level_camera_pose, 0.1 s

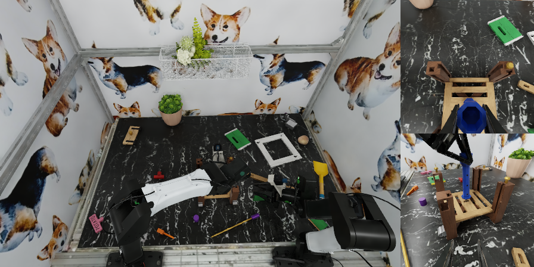R 220 792 370, -93 17 31, 32 0 95, 30. L 55 725 423, -3 71 71, 100 -1 5, 28. Camera 891, -1 76 64, 100 1 0
R555698342407517531532500595030 L514681356497571571600499505028

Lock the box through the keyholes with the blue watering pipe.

L514684356497571570600499505000
